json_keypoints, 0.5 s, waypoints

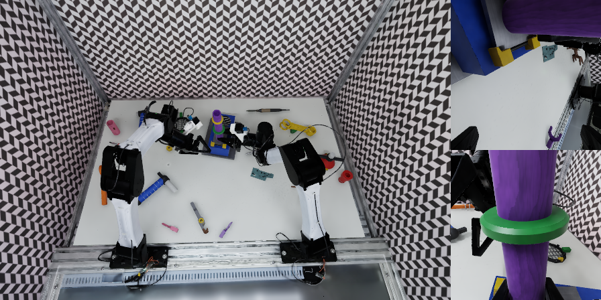R 444 4 119, 20 98 -1, 96 -20 20, 30. L 373 85 115, -14 -78 -62, -36 -54 76, 94. Camera -92 19 943, 49 -3 -87, -3 -100 2
{"right": {"points": [419.8, -113.6, 120.1, 420.4, 8.8, 113.6, 468.2, -1.1, 123.5]}, "left": {"points": [389.1, 177.7, 189.3, 352.4, 53.6, 158.9, 393.5, 115.5, 71.9]}}

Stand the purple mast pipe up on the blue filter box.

{"right": {"points": [433.9, -116.0, 111.5, 451.2, 3.2, 111.0, 470.7, -1.3, 110.8]}}
